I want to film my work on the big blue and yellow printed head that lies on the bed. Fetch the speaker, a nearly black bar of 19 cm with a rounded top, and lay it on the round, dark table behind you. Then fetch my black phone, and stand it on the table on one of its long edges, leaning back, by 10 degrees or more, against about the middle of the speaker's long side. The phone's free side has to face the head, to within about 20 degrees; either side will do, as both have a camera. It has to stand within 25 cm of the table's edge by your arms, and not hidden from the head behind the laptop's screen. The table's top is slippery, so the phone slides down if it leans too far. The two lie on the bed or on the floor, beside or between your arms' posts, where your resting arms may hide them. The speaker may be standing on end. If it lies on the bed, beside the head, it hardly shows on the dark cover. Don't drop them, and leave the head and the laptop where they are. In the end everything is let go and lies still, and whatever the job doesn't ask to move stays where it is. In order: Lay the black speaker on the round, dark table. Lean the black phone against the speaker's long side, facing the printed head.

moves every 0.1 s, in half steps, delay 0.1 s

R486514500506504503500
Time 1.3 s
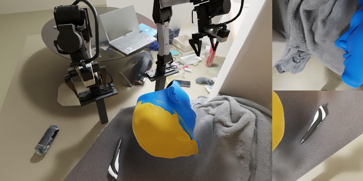C546 R461609351522588457410502456092 L582609415522588458410501457092

R470528499511506506500
R443556500523512510500
R423576499530514513500
R407596502538516514500
R396602506542516515500
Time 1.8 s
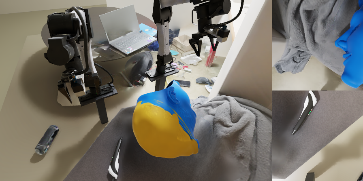C546 R446622351513595473405504469092 L582609415522588458410501457092

R389606512541516512500
R385604513539514508500
R384602517534514505500
R384602515528512502500
R385602523524512500500
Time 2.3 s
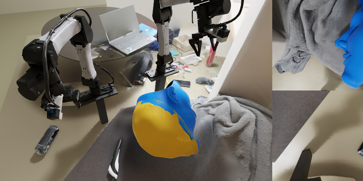C546 R422644354509600497401508487092 L582609415522588458410501457092

R386602529522512499500
R389602536516510498500
R391600540514510498500
R392600544508510499500
R392600544504510499500
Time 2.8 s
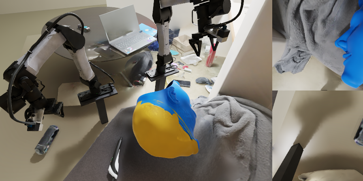C546 R397666361510599504401510503092 L582609415522588458410501457092

R394600547500510500500
R394600545494508501500
R395598549490508502500
R395596549485508504500
R401594552483506507500
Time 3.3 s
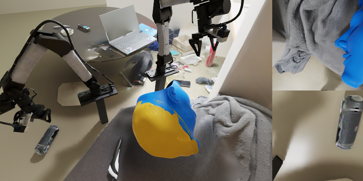C546 R373684369505600496401505515092 L582609415522588458410501457092

R409592551479504507500
R435586545483502506500
R451584533485500504500
R482570513490496499500
R500558498493494495500
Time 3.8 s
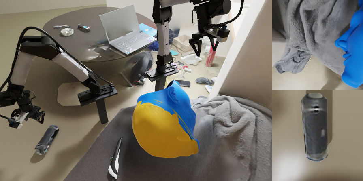C546 R356701379496599486402499522092 L582609415522588458410501457092

R509536493495494495500
R507520493496496497500
R507510495
R507508495
R507508495
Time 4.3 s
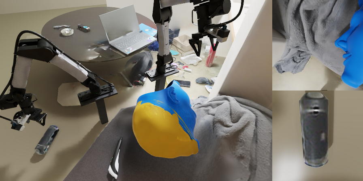C546 R356705379497599485402500521092 L582609415522588458410501457092

R507508495
R505506495
R505506497
R503504496
hold
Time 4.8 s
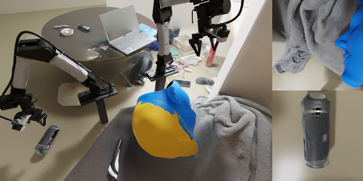C546 R357706378498599484402501520092 L582609415522588458410501457092

hold
hold
R500530502
R499560504
R509556507
R513560510503498494500
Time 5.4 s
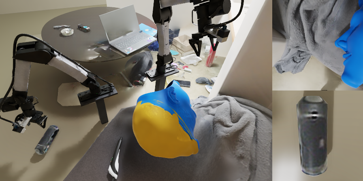C546 R357713378498599484402501519092 L582609415522588458410501457092

R501562506
R497578504
R503558507
R499556504
R488560498
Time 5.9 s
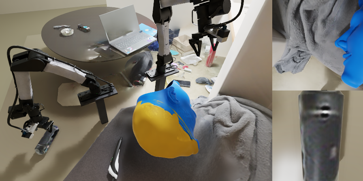C546 R358728379499599484402502518092 L582609415522588458410501457092

R488576496
R490554499
R485550492500500502500
R474554484
R476546484
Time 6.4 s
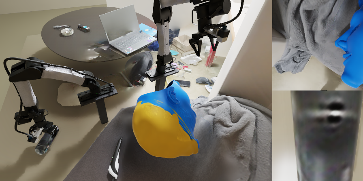C546 R358741379499599484402502518092 L582609415522588458410501457092

R490540488
R486530486
R478526483
R482522485
R486516488
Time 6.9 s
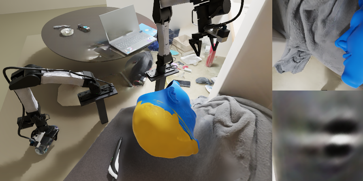C546 R359750378500599484402503517092 L582609415522588458410501457092

R484510487
R483504489499502504460
R483500489499502504460
R491498491498502500460
R491498491498502502460
